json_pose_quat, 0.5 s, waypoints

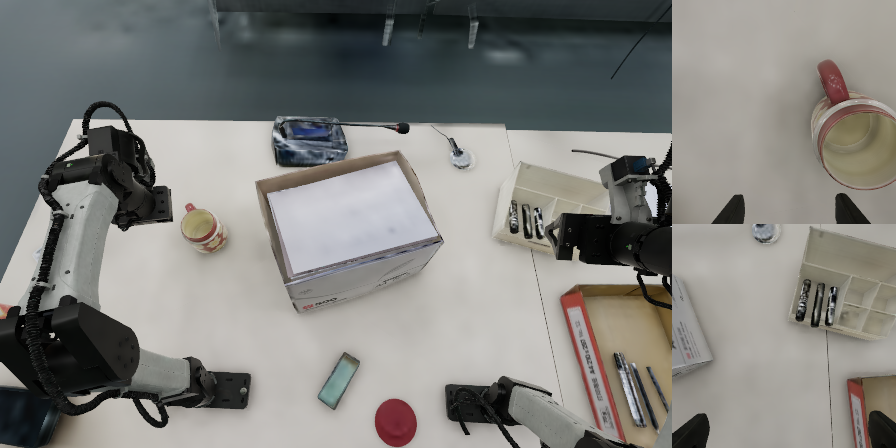R 273 -354 328, 49 -1 -87, 0 -100 1, 94. L 336 425 170, 17 17 -97, 24 -96 -13, 52. Camera 58 26 835, 38 2 -92, 5 -100 0
{"right": {"position": [0.273, -0.354, 0.328], "rotation": [0.004, 0.967, 0.001, 0.256], "gripper": 0.094}, "left": {"position": [0.336, 0.425, 0.170], "rotation": [0.076, -0.986, -0.113, -0.095], "gripper": 0.052}}

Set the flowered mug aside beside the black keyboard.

{"left": {"position": [0.340, 0.386, 0.192], "rotation": [0.070, -0.994, -0.075, -0.031], "gripper": 0.046}}
